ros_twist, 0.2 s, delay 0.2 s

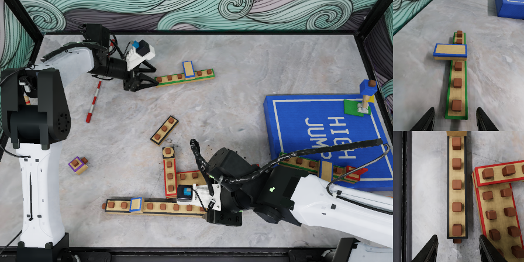R 132 -16 65, 2 50 -87, 100 -4 0, 51. L 531 143 39, 17 -83 -53, -98 -21 2, 51. Camera -3 7 717, 45 0 -89, 0 -100 0

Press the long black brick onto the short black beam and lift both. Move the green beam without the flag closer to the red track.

right_twist: {linear: {x: 0.000, y: 0.000, z: 0.000}, angular: {x: 0.00, y: 0.00, z: 0.00}}
right_gripper: {position: 0.051}
left_twist: {linear: {x: 0.000, y: 0.000, z: 0.000}, angular: {x: 0.01, y: 0.01, z: 0.01}}
left_gripper: {position: 0.052}
